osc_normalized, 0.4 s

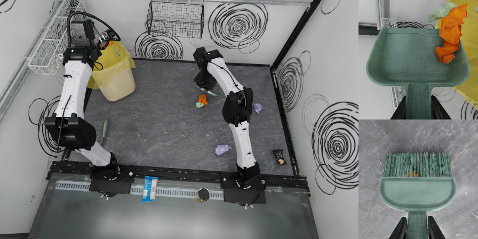R 446 -118 123, 13 -6 -99, -51 -86 -1, 23. L 444 412 390, 75 50 -43, -28 -35 -89, 26. Camera -198 -13 945, 48 2 -88, 6 -100 1

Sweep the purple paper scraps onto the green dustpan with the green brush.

[-0.002, -0.002, -0.012, -0.004, 0.007, 0.004, 1.00, 0.023, -0.093, -0.083, 0.500, 0.261, -0.216, 1.00]
